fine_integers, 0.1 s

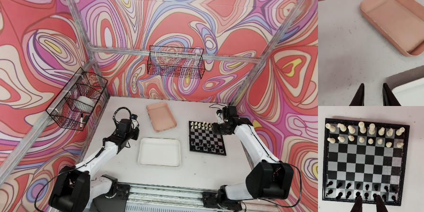R 351 -299 165, 38 1 -93, 3 -100 0, 18. L 336 218 134, 73 -19 -66, -25 -97 0, 22. Camera -93 53 882, 65 3 -76, 7 -100 3
35103,-29875,16460,-30738,-377,-6060,1780,33598,21828,13365,27472,-3431,12436,2223

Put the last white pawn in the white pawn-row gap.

33060,-29127,17765,-30815,-645,-5377,1726,33591,21802,13363,27458,-3452,12446,2272
